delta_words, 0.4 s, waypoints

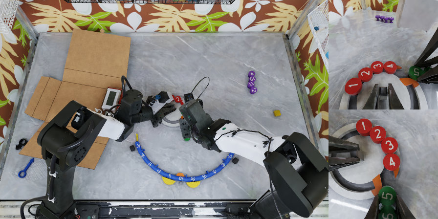R 97 827 324, -14 84 52, 96 0 27, 25. L 33 817 376, 87 34 35, 37 0 -93, 11. Camera 854, 0 91 41, 100 0 0

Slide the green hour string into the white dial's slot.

R left 8 away 28 ccw 1 tipleft 1 close 25 L away 1 tipaway 0 close 11
